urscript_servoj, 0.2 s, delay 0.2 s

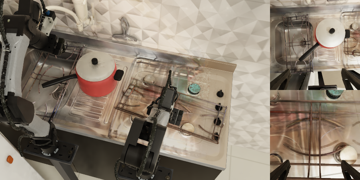R joints -6 69 24 -12 3 0, 271 -235 92, 53 -10 -84, -12 -99 4, 93. L joints 12 77 98 -83 6 12, 276 240 370, 49 -1 -87, -3 -100 0, 93. Camera -329 -245 1112, 55 14 -82, 25 -97 0
servoj([-0.0975, 1.2055, 0.4238, -0.2162, 0.0460, -0.0012]) # right
rq_move(0) # right
servoj([0.2114, 1.3361, 1.7162, -1.4538, 0.1133, 0.2144]) # left
rq_move(0) # left

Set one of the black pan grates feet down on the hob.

servoj([-0.0810, 1.2671, 0.3739, -0.0802, 0.0643, 0.0226]) # right
